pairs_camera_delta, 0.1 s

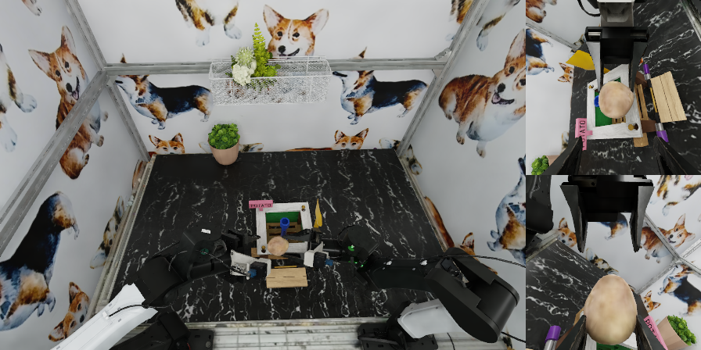R 61 191 730, -100 -8 2, 8 -100 -3, 44. L -20 190 678, 74 1 68, -4 100 4, 66. Camera 891, -1 -64 -76

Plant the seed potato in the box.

R: position x=-10 y=-1 z=-1 rotation rx=+0.4 ry=-0.5 rz=-1.1 grip=-44 | L: position x=+0 y=+0 z=+0
